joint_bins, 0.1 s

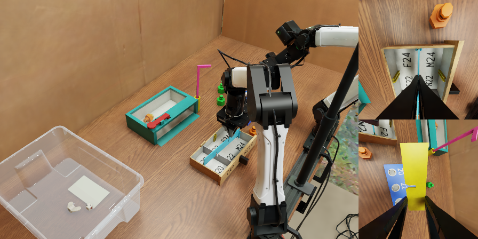R joints -20 65 46 -41 -27 -97, 281 -272 165, 57 27 -78, 82 -18 54, 33. L joints -47 116 85 -57 2 47, 255 -33 62, -2 -5 -100, -100 7 2, 3. Camera -44 666 779, 46 -60 -66, -79 -61 0

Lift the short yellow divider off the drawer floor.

128 128 128 128 128 128 75 128 128 128 128 128 128 0
